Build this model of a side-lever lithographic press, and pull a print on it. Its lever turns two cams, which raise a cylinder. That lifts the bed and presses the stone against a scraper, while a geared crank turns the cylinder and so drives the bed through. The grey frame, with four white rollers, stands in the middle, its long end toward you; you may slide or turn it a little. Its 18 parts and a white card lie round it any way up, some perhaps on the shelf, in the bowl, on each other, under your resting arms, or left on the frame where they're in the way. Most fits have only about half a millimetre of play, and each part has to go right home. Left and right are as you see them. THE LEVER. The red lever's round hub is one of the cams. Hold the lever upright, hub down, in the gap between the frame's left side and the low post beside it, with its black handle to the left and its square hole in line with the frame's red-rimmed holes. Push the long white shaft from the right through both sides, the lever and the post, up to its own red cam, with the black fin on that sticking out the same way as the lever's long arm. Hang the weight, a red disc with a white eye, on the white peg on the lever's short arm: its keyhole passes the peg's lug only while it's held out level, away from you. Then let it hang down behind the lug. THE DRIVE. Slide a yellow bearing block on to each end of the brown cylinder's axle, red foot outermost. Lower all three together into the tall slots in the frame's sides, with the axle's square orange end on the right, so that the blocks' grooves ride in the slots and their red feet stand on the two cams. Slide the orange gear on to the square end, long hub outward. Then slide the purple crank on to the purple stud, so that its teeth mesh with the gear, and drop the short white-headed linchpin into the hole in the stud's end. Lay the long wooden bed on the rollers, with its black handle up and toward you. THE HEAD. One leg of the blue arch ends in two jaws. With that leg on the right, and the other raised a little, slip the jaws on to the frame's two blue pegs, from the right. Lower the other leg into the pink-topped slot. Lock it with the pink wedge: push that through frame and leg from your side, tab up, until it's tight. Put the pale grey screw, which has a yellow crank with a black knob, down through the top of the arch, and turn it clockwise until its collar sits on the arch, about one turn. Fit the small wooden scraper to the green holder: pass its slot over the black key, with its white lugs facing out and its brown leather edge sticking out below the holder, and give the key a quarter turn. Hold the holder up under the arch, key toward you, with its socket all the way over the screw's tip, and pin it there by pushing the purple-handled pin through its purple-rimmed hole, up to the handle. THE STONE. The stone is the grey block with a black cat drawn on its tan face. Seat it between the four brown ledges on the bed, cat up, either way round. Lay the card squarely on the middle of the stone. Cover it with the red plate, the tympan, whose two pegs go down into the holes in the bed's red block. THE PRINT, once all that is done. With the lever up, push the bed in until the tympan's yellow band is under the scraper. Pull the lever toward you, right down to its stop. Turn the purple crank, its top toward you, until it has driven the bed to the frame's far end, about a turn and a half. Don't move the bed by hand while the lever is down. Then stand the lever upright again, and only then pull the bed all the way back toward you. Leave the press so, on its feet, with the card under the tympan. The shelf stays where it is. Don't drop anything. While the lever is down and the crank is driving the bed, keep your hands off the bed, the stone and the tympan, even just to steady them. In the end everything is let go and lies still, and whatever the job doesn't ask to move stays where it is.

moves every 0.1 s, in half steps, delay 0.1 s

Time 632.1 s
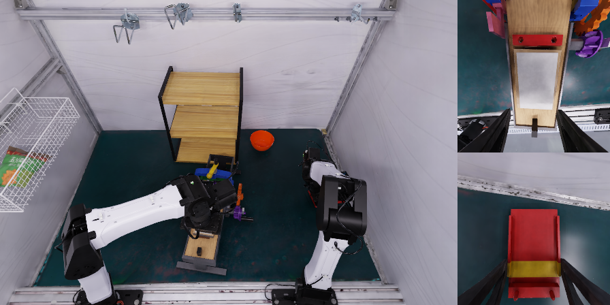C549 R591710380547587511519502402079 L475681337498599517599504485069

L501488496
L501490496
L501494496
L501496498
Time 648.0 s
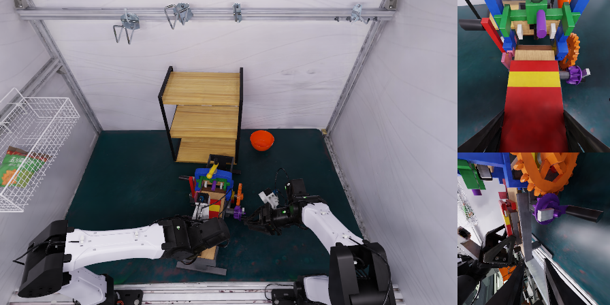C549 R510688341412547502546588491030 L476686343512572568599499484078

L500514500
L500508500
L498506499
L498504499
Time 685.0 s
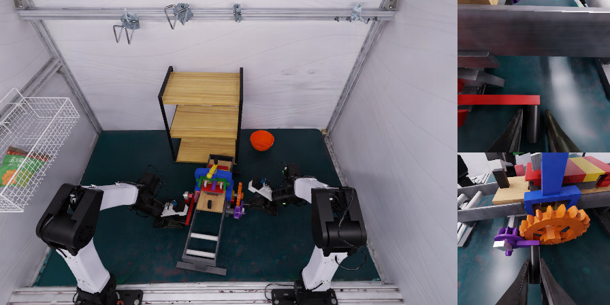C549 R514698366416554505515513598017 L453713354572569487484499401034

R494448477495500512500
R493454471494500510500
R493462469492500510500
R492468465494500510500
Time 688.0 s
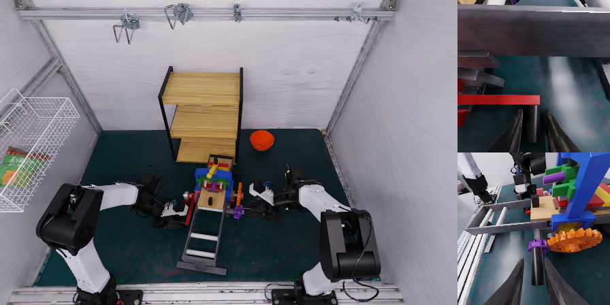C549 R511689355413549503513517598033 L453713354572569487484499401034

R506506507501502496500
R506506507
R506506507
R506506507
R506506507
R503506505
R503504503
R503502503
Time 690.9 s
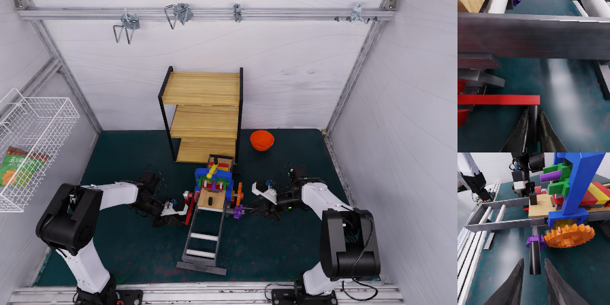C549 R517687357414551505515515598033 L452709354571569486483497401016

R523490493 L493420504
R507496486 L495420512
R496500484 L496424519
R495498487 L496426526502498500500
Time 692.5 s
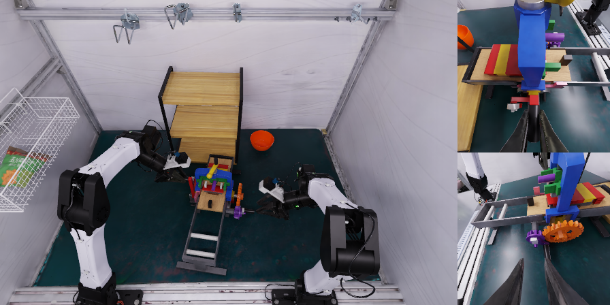C549 R519686356414551504514517598033 L456682382572568488484500401016

L496500499
L494500501
L494500501
L496500501
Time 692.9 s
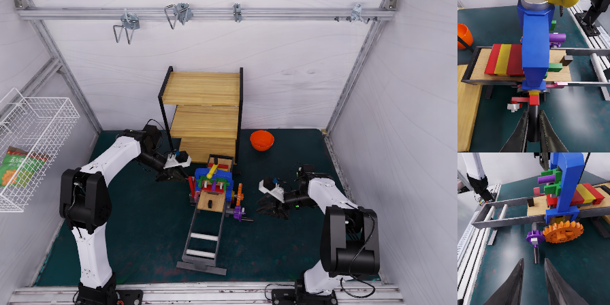C549 R519686356414551504514517598033 L456682382572568488484499401016

L496500501
L496500501
L496500501
L496500501
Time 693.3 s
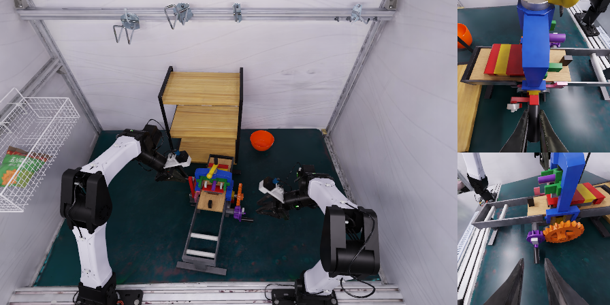C549 R519686356414551504514517598033 L456682382572568487484499401016

L496500501
hold
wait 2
L498500500500500500519
L500500500500500500519
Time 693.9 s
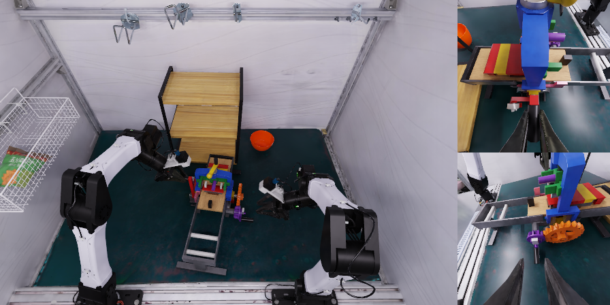C549 R519686355414551504514517598033 L456682383571569488484499401023

L504500499500500500511
L511502493
L511500493
L507500496
L507500496
L507500496
L505500497
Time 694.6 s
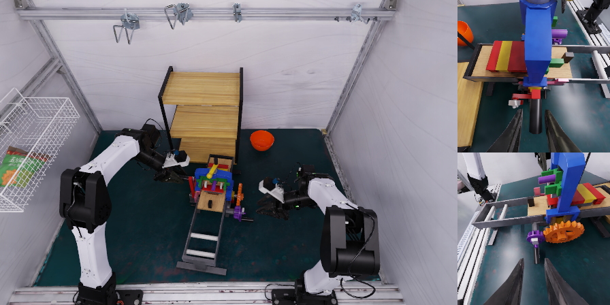C549 R519686355414551504514517598033 L455682383571569488484500401034

hold
hold
hold
hold
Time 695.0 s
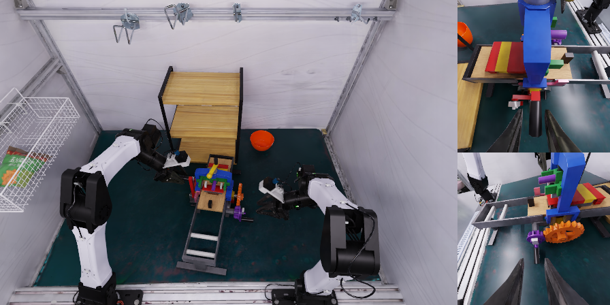C549 R519686355414551504514517598033 L455682383571569488484500401034

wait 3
L497492495498500499500
L490486492496502499500
L484468494496498499500
L481448496496496499500
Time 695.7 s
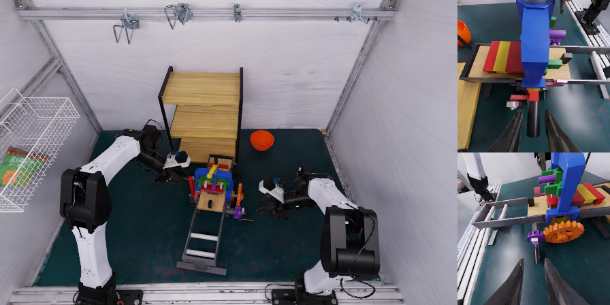C549 R519686355414551504514517598033 L455682382571569486484497401034

L481428515501482498500
L485416524505470497500
L508402517509440494500
L529386512516414490500
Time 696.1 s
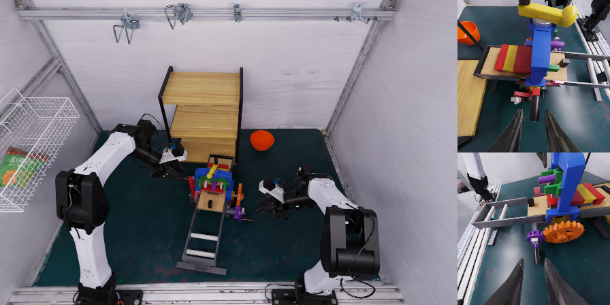C549 R519686356414551504514517598033 L453673384573569495497497400034

L539402491517394486500
L547418491519384483500
L538454497517378484500
L525472509515372484500
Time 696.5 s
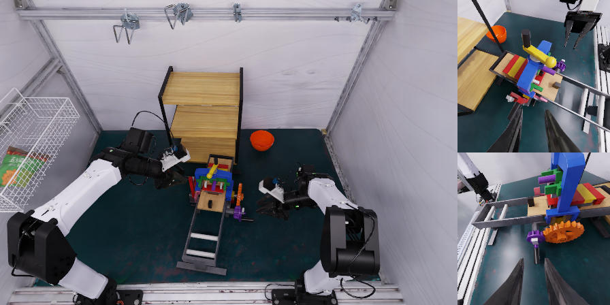C549 R519686356414551504514517598033 L462664370568567529540500408034

L516484508516368482500
L509484504518364479500
L513490495521366476500
L518496488525368476500
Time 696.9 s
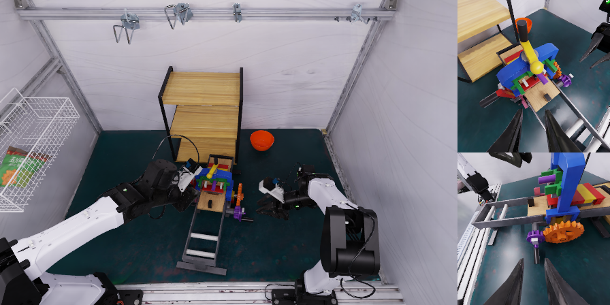C549 R519686356414551504514517598033 L472669358544566562582499443034

L520524489524388478500
L521552495521408483500
L510548508520434487500
L505536513520454489500
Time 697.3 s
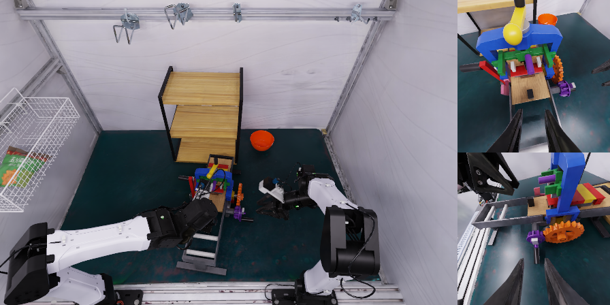C549 R519686356414551504514517598033 L479681352522564573596500471034

L496512526519470491500
L494504534516480496500
L493492532514486499500
L494488526515490501500
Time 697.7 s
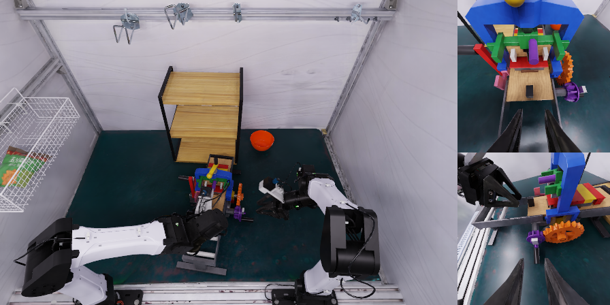C549 R519686356414551504514517598033 L479685352518563576598498479034

L491486525515490501500
L491486523515490501500
L489486521513490501500
L489486521513490503500
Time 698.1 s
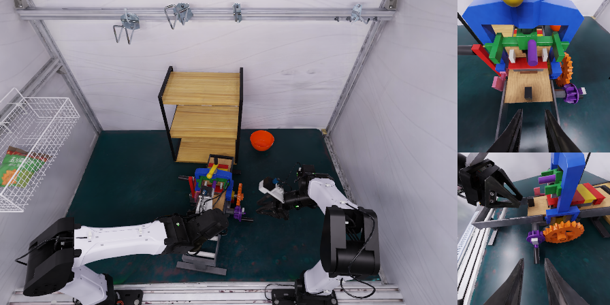C549 R519686356414551504514517598033 L479684353517561577598497480034

L490488519511490504500
L493492514509494502500
L496492509506496501500
L499492504
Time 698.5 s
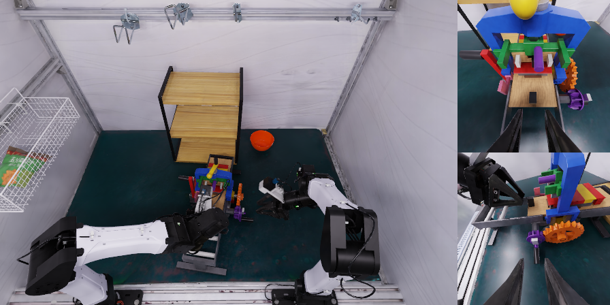C549 R519686356414551504514517598033 L478684355514558580599499483034

L500496500
hold
hold
hold
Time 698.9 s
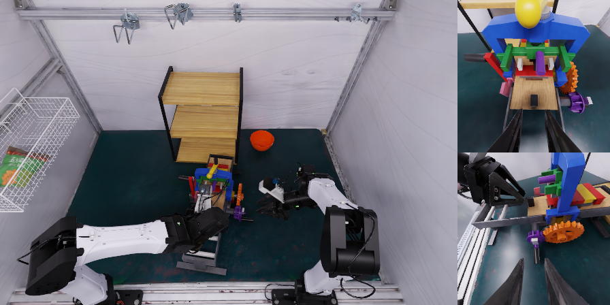C549 R519686356414551504514517598033 L478683356514557581599499484034

L509506512501502498490
L517512527503504497490
L510526535502502500494
L504536534
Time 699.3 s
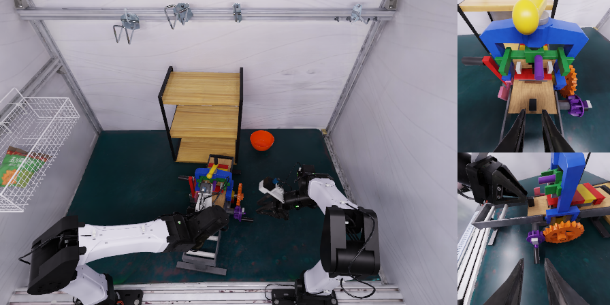C549 R519686356414551504514517598033 L479684359514555582599499484025

L503530520
L508518508
L512508499496504499500
L510508498496504499500
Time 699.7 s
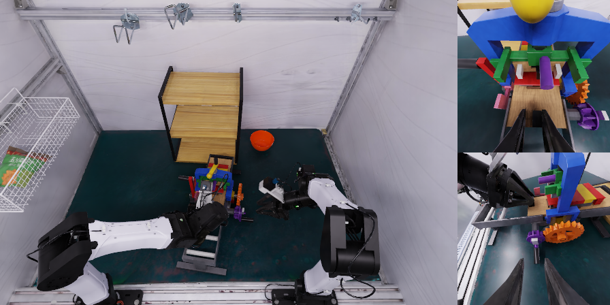C549 R519686356414551504514517598033 L478686362513555583599500485024

L507510496496504499500
L507506496496504499500
L508506498
L506504499
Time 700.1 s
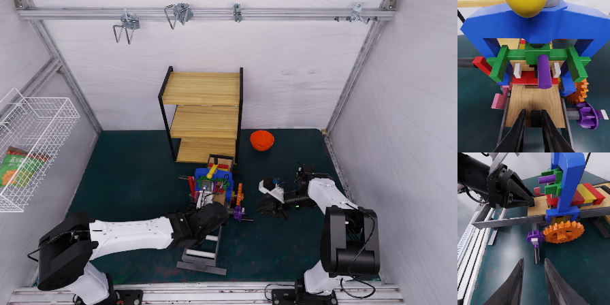C549 R519686356414551504514517598033 L479687362514556582599500484024

L504502499
hold
hold
hold
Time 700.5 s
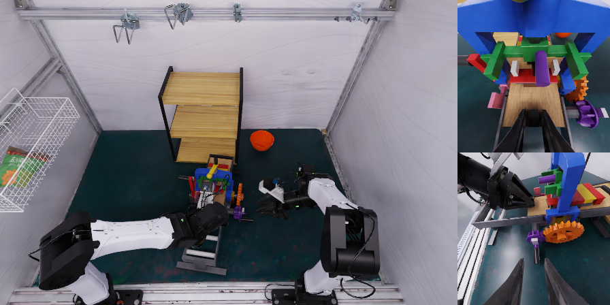C549 R519686356414551504514517598033 L479688361514557581599500483023

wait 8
L498500500500500500495
L498500500500500500495
L498500500500500500495
L498500500500500500495
L498500500500500500495
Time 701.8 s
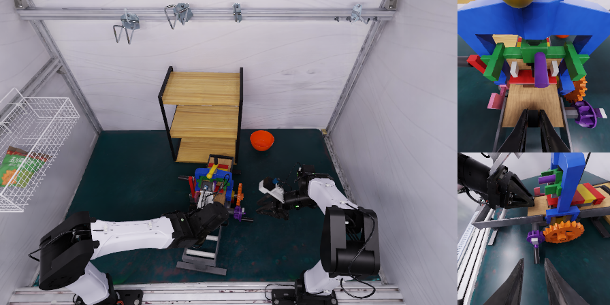C549 R519686356414551504514517598033 L479688361514557581599500483017

L498500500500500500495
L498500500500500500495
L500500500500500500495
L501500498500500500495
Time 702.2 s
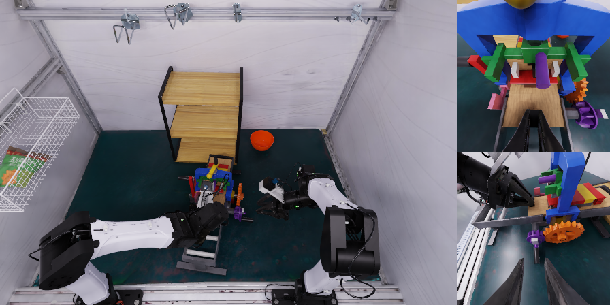C549 R519686356414551504514517598033 L479688362514557581599500483012

L500500498500500500495
L500500498500500500495
L500500498500500500508
hold
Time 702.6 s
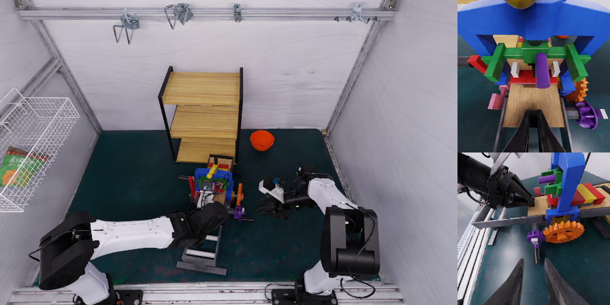C549 R519686356414551504514517598033 L479688362514557581599500483012

hold
hold
L493502477500498500500
L484504457498494500500
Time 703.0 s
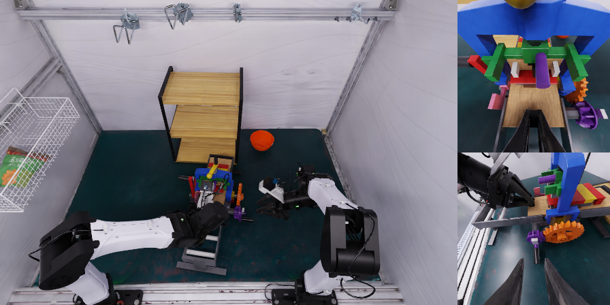C549 R519686356414551504514517598033 L479688362514557581599500483012

L477504438499494502500
L475506430
L475506430
L474506432
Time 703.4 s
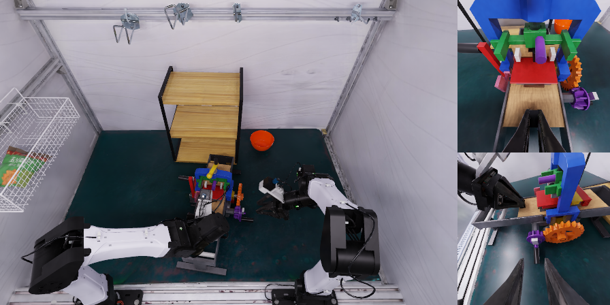C549 R519686356414551504514517598033 L478688351513557581599500484012

L472506433500494502500
L472506433500494502500
L472506433500494502500
L470506435500494502500
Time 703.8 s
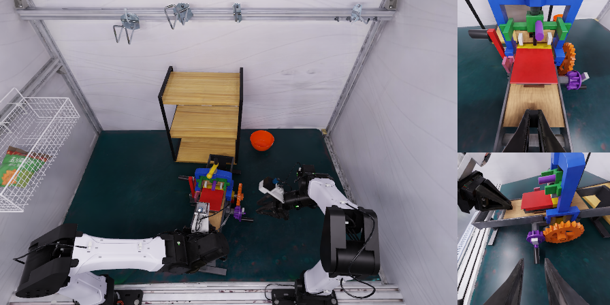C549 R519686356414551504514517598033 L476688341513557581599500484012

L470506435500494502500
L468506434500494502500
L468504436500494502500
L469504438499494502500
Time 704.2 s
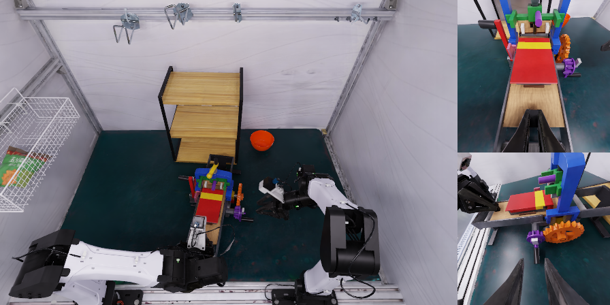C549 R519686356414551504514517598033 L474688329514556581599499483012

L480502441499496502500
L487502446499498502500
L492502467
L494502485
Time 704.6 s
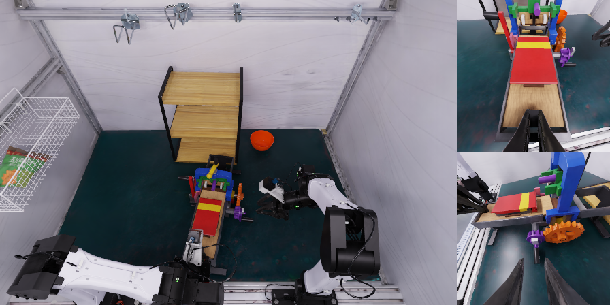C549 R519686356414551504514517598033 L473688320515558580598499482012

L495502497
L495502497
L495502497
L495502497
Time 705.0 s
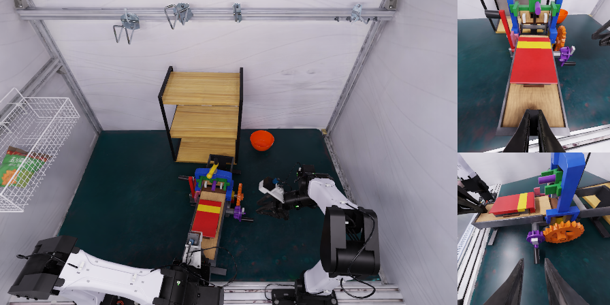C549 R519686356414551504514517598033 L473688320515558580599498483012

L495502497
L495502497
L495502497
L496502499
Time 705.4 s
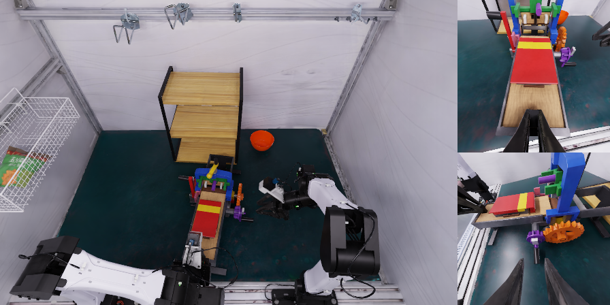C549 R519686356414551504514517598033 L473688320514557581599499484012

L496502499
L496502499
L496502499
L498502499500500502518
L500500500500500500518
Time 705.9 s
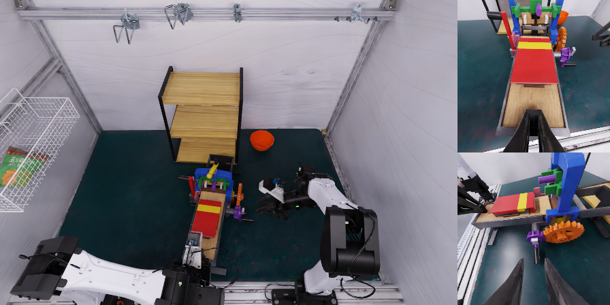C549 R519686356414551504514517598033 L472688320514557581599499484019

L503500503500500498510
L506500507
L506498507
L506498507
L506498509
L506498507
L507498504
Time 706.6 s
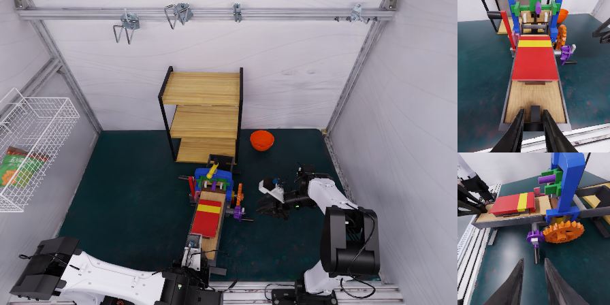C549 R519686356414551504514517598033 L472688319514557581599500483029

L503498505
L501500504
hold
hold
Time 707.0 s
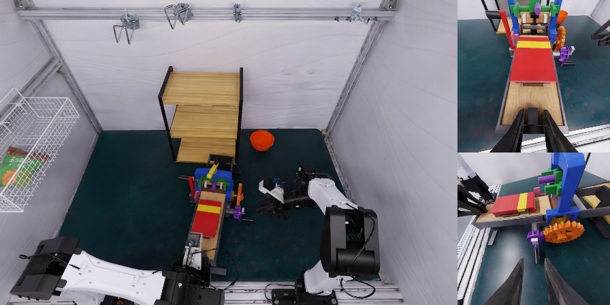C549 R519686356414551504514517598033 L473688320515557581599498484029

hold
hold
hold
hold
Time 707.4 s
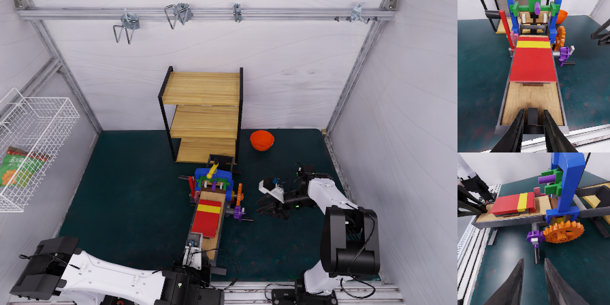C549 R519686356414551504514517598033 L473688320515557581599498483029

hold
L484484483501496504500
L470470468502494508500
L472448459502494508500
L482432457501496506500
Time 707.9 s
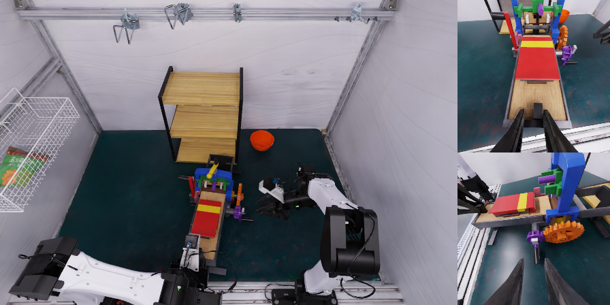C549 R519686356414551504514517598033 L471683315513557581599500484029

L486424468501496506500
L486422475501498506500
L491432480501498504500
L498442482500500502500
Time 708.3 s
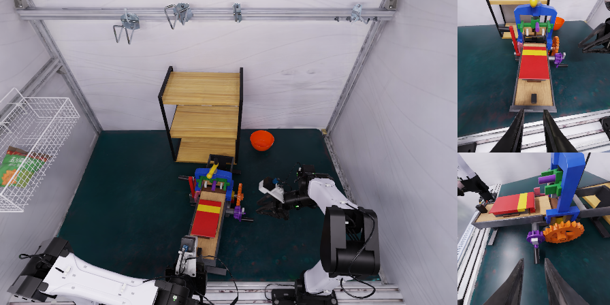C549 R519686356414551504514517598033 L471673311514557581599498484029

L497464488
L496482493
L495496495
L497496495
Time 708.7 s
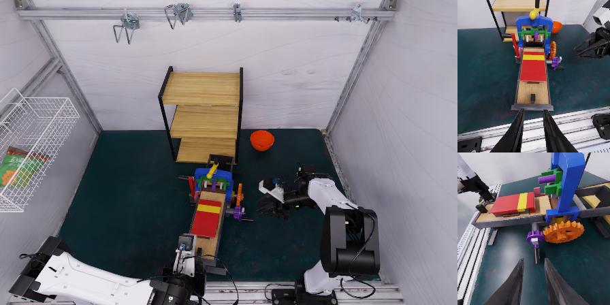C549 R519686356414551504514517598033 L471668311514557581599498484029

L501498494
L501500496
L501504498
hold
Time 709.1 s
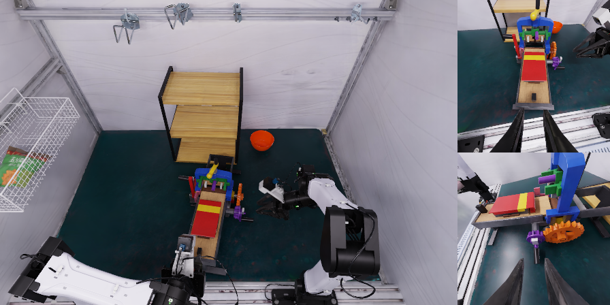C549 R519686356414551504514517598033 L471668310513557581599499484029

hold
hold
hold
R500500500500500500540 L500500500500500500540
R500500500500500500540 L500500500500500500540
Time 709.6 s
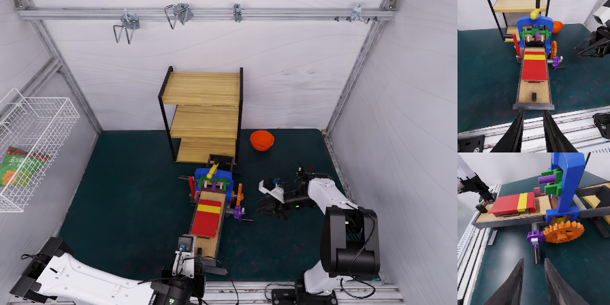C549 R519686356414551504514517598062 L471668310513557581599499484058

R500500500500500500540 L500500500500500500540
R500500500500500500520 L500500500500500500524
R500500500500500500510 L500500500500500500514
hold
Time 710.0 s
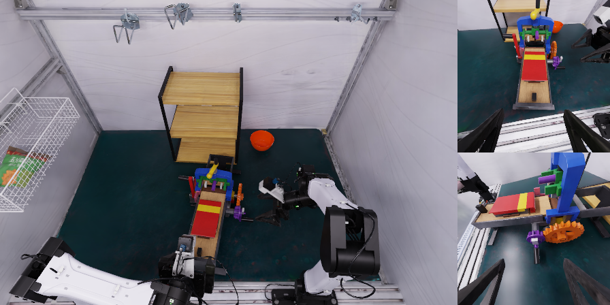C549 R519686356414551504514517598091 L471668310513557581599499484091

hold
hold
hold
hold
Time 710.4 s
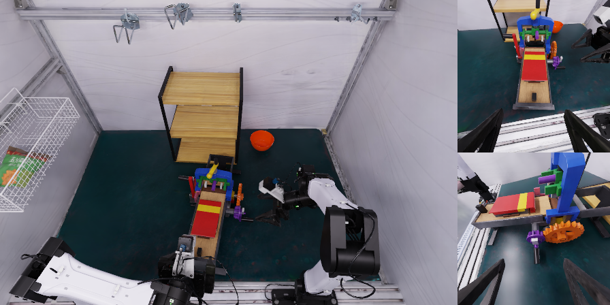C549 R519686356414551504514517598091 L471668310513557581599499484091

hold
hold
hold
hold
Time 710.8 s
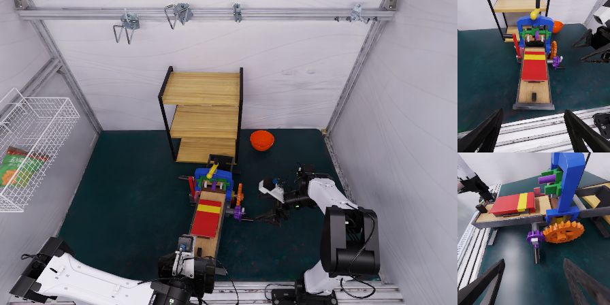C549 R519686356414551504514517598091 L471668310513557581599499484091

hold
hold
hold
hold
